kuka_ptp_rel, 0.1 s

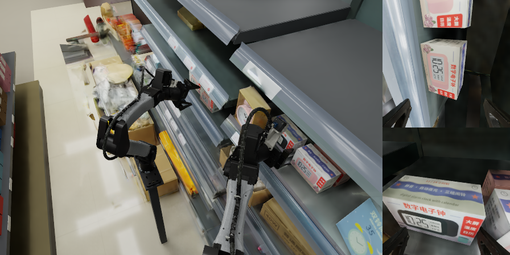R joints 48 91 88 -16 36 11, 386 -24 194, 95 19 -26, 19 -98 0, 86. L joints 39 53 47 -24 34 -72, 288 427 83, 91 2 -42, 42 1 91, 92. Camera -91 -382 823, 28 62 -73, 91 -41 0

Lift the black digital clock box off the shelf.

R: PTP_REL {A1 0.35, A2 -0.16, A3 -0.22, A4 0.08, A5 0.33, A6 0.21}
R: GRIP(75.9)
L: GRIP(93.2)
